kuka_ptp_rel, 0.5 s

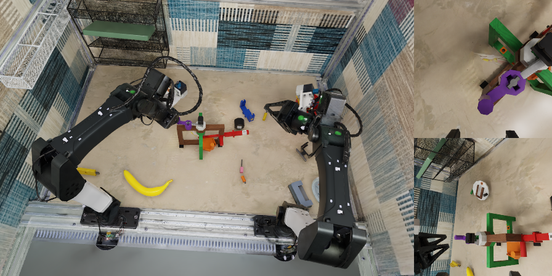R joints -9 60 60 -38 -49 34, 298 -219 295, 62 66 -42, 5 -57 -82, 44. L joints -32 85 80 -55 3 7, 306 105 213, 38 -31 -87, -63 -77 0, 33. Camera -184 -28 946, 49 1 -87, 6 -100 2

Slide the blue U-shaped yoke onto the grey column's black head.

R: PTP_REL {A1 4.94, A2 20.25, A3 24.13, A4 -14.01, A5 11.48, A6 -15.76}
R: GRIP(44.5)
L: PTP_REL {A1 0.15, A2 -0.10, A3 -0.01, A4 -0.11, A5 -0.03, A6 0.10}
L: GRIP(34.1)
